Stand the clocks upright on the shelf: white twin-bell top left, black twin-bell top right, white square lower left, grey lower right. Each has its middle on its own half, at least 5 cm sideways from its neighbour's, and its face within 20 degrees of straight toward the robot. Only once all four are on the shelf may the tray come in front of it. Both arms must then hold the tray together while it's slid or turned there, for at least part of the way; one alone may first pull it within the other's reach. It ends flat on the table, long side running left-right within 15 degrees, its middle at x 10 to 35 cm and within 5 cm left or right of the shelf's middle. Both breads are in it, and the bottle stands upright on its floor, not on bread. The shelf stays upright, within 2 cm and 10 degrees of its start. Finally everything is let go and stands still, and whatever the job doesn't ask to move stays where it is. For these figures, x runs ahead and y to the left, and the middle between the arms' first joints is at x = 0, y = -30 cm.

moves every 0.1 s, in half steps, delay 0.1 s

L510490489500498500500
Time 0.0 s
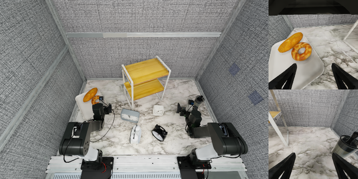C550 R596693375511519598599493491093 L436700379489542590599510508093

L520480479500494500500
L546456452500490498500
L564438431499484494500
L577434411497482488500
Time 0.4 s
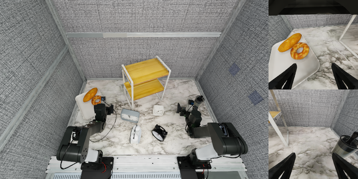C550 R596693375511519598599493491093 L442695375490541591599509507093

L577446401492478485500
L576458399488480484500
L577456403488482482500
L574452400488486484500
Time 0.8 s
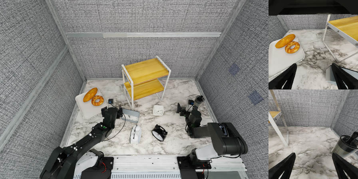C550 R596693375511519598599493491093 L462684361495541591600501505093

L571452394490490486500
L562454382491498488495
L552456376491502488495
L540464367489510490500
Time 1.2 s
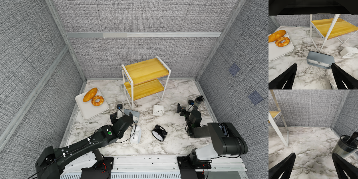C550 R596693375511519598599493491093 L482676344507545589600491496090

L531472365486514491500
L517500368479518499500
L509518376472518505500
L502544397468512514500
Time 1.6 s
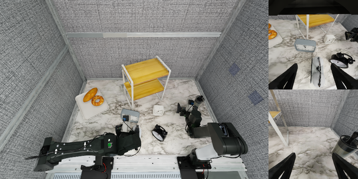C550 R596693375511519598599493491093 L494673320526552581596484479088

L500560407464508521500
L494562425464504523500
L492558434466502523500
L488536458475498516500
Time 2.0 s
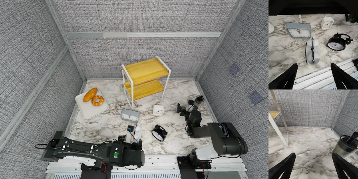C550 R596693375511519598599493491093 L497682306527568569596489474088

L489520472484498512500
L488504484491496506500
L490496492497498505500
L489494497
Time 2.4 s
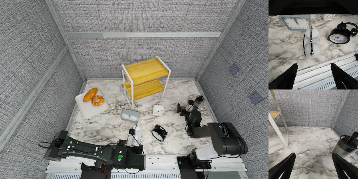C550 R596693375511519598599493491093 L497686301524574562596490475088

L489492498
L490492500
L490492500
L492492502
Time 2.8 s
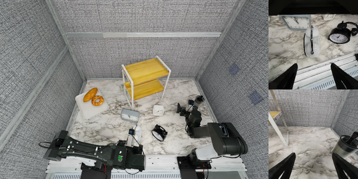C550 R596693375511519598599493491093 L496686301523575562596491475088

L494496501
L496498501
hold
hold
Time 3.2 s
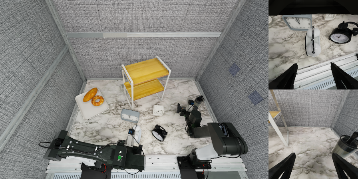C550 R596693375511519598599493491093 L495686301522575562597492475088

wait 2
L504506507
L506512515
L509530531
L510550543
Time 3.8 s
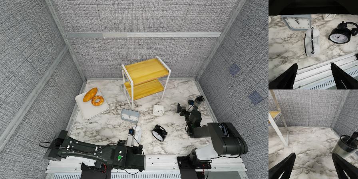C550 R596693375511519598599493491093 L496686301523575562597491475088

L510564551501502504500
L518564547
L524554538500506500500
L523544527500508498500
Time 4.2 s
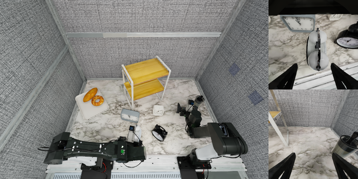C550 R596693375511519598599493491093 L495694310518575564597495478088

L518530516499508496500
L513520509499506496500
L507514504
L502514501
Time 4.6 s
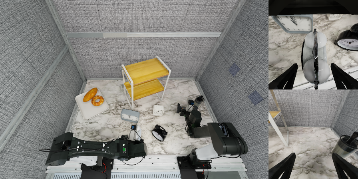C550 R596693375511519598599493491093 L498697312520574564597494476088

L499514502
L496516501
L496512501
L498508500498500500491
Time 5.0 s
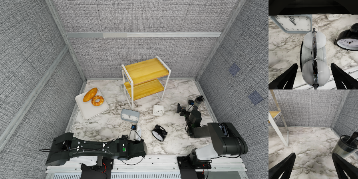C550 R596693375511519598599493491093 L498698312521574564597494475088

L500502500498500500491
L500502500498500500495
hold
hold
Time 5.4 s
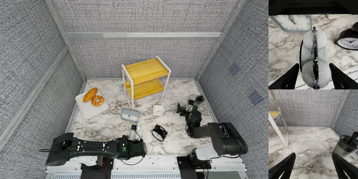C550 R596693375511519598599493491093 L498699312521575563597494475080

hold
L498500500500500500495
L498498500500500500495
hold
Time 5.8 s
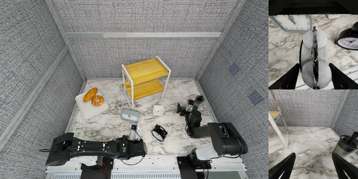C550 R596693375511519598599493491093 L498699312521575563597494475077

hold
hold
hold
L500498500500500500460
L500500500500500500460
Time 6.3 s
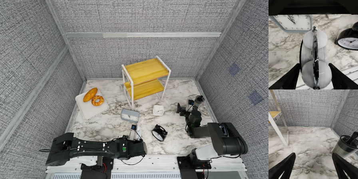C550 R596693375511519598599493491093 L498699312521575563597494475066

L500498500500500500460
L500498500500500500460
L500498500500500500460
L500498500500500500460
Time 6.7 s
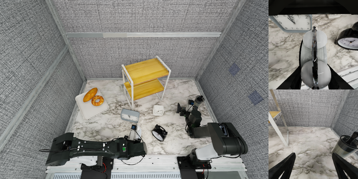C550 R596693375511519598599493491093 L498699312521575562597494475055

R492490500501490494500
R483480498500480490500
R459458493502458475500
R438436490506438464500
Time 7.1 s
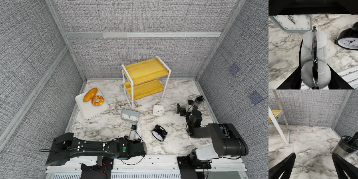C550 R595692374507519598599490495093 L498699312521575562597494475055

R410424487507420451500 L500492500
R391422485505408445500 L500484500
R371426476503400446500 L503458503496506499490
R362432468498398449500 L506434509491510498490
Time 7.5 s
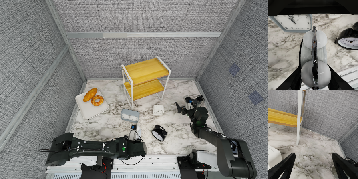C550 R585678373476514596591468527093 L497699312520576562597495475055

R355438455492398459500 L509408518484530494490
R350436444486398466500 L512392524477550491490
R347438428478398479500 L513382528483574488490
R353440418470402487500 L520380522488594484490
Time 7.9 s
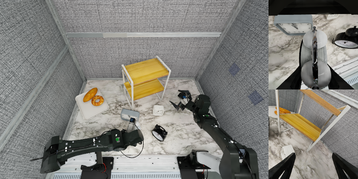C550 R565662371438522576560450563093 L495687317526582551594490467055

R359452411455406494500 L526374522503610477490
R365456403446410499500 L533364527517616469490
R369454394435416503500 L532350540537616456490
R375450384429420505500 L533340550551612447490
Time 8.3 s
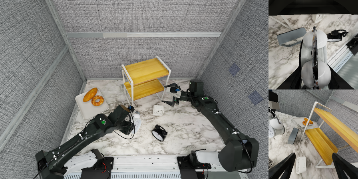C550 R543649363413533537522458588093 L492671326548582532575481436055

R389454381425430506500 L523348552559598445490
R404456383423438504500 L516354550564588443490
R437470402435456503500 L519380528556570451490
R461476423447470503500 L524402513547556458490
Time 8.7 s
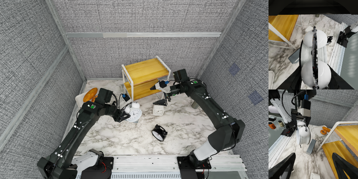C550 R524641352407537495489485598093 L489655338572565525545484412055

R486486442461482501500 L530426497533542467490
R494484460474488504500 L531440492524532473490
R497486472483492504500 L526446496520522479490
R497488478487494505500 L525450500518516479490
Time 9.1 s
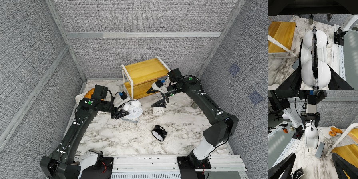C550 R521640346408536483482500598093 L490650339580556520530490405055

R495486481491494504500 L523450503516514480490
R496486483491494504500 L521452503516512480490
R496488484493494504500 L519454504514510482490
R498492490495496503500 L515466503511508485490
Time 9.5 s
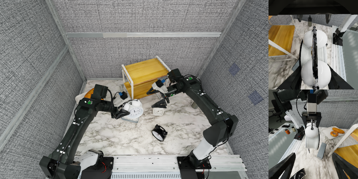C550 R521639344408535480480503598093 L491648338583553519527492404055

R499498494 L511478502506506490490
L506490501503504495490
L502496500
hold
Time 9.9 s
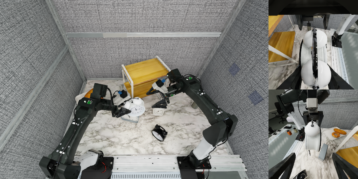C550 R521638343408533478479505598093 L493644339586547518523495403055

hold
L498504500
L498504500
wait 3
R494504501
R489504498
R476510494
R465516492
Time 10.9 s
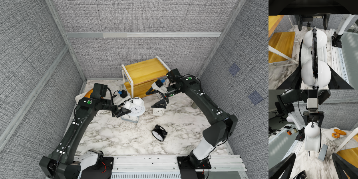C550 R520638343408533478478504597093 L493644339586547518523495403055

R456516488
R452508487506506499500
R452502489510508500500
R455498494510510500500
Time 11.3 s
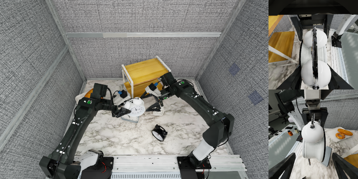C550 R512643339409533474475509596093 L493644339586548517523494403055

R466496502511512502500
R477494508508512500500
R492492510508510500495
R498486509509510502495
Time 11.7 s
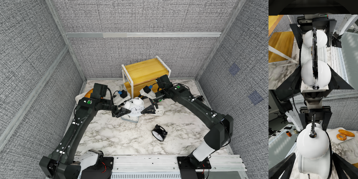C550 R506645338409533475476508597092 L493644339586548517523494403055

R504488507508508500500
R503490505508508500500
R505488503508506500500
R505488503506506501500
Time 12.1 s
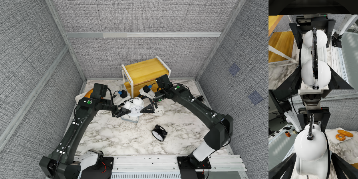C550 R505645339409533476477507597089 L493644339586548518523495403055

R504490501506506501494
R504494501504504499494
hold
hold
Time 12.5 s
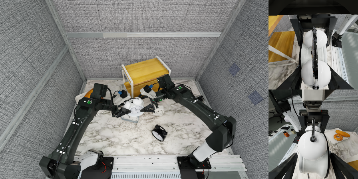C550 R506643339408533479479504598083 L493644339586548518523495403055

hold
hold
R500502500498500500495
R500502500498500500495
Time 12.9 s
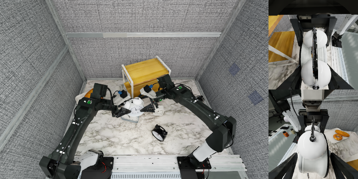C550 R506643339408534480480503598082 L493644339586548518523495403055

hold
hold
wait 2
R500502500500500500494
R500500500500498500494
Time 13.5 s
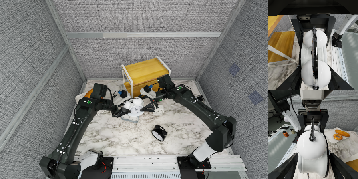C550 R506644339408534480480504598077 L493644339586548518523495403055

hold
hold
hold
hold
R500498500500500500460
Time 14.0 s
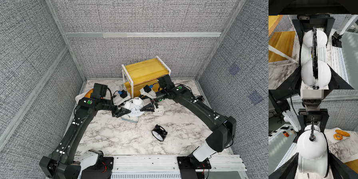C550 R506644339408534480480504598073 L493644339586548518523495403055

R498498500500500500460
R499498502500500502460
R499498502500500502460
R499498502500500502460
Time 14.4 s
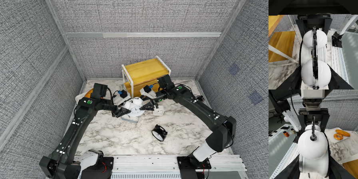C550 R506644339408534479480504598056 L493644339586548518523495403055

hold
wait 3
L501500498500500500527
L502500500500500500527
L501500498500500500524
